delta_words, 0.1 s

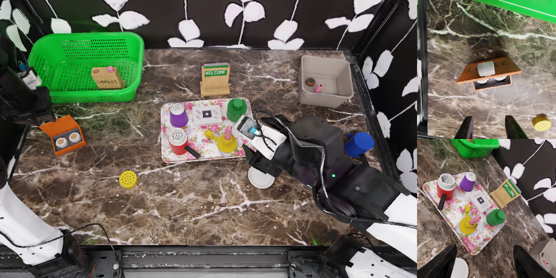R 112 500 265, -44 55 71, 56 -45 70, 65. L -431 586 353, -2 100 2, 96 1 29, 36. Camera 719, 1 89 45, 100 -1 0

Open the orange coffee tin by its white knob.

R right 0 tipaway 0 open 1 L right 11 up 4 near 14 tipaway 1 cw 14 open 1
